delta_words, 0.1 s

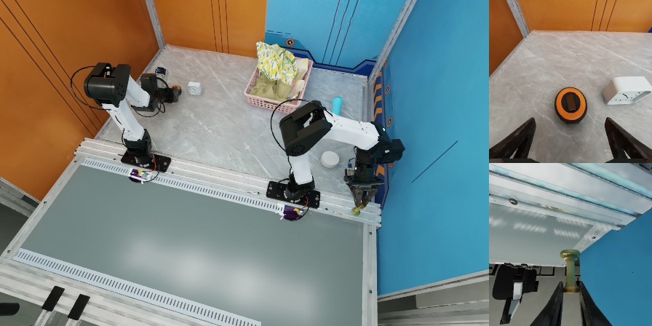R 376 778 343, 3 77 -64, 100 0 6, 21. L -356 832 947, 18 47 86, 98 -1 -20, 87. Camera 888, 0 84 54, 100 0 0

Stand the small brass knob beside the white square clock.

R left 4 up 5 away 1 tipaway 0 close 21 L open 1
